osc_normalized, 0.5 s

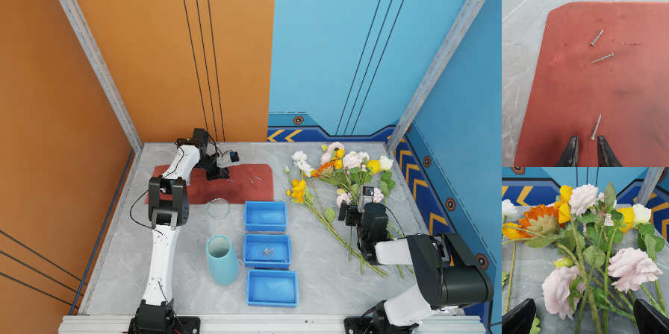R 380 -314 84, 90 -14 -41, -13 -99 6, 94. L 545 159 41, 17 -56 -81, -98 -14 -10, 19. Camera -121 55 900, 63 1 -77, 0 -100 -1

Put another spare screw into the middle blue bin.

[0.000, 0.000, 0.000, 0.000, 0.000, 0.000, -1.00, -0.016, -0.006, -0.075, -0.010, 0.036, 0.000, 0.57]
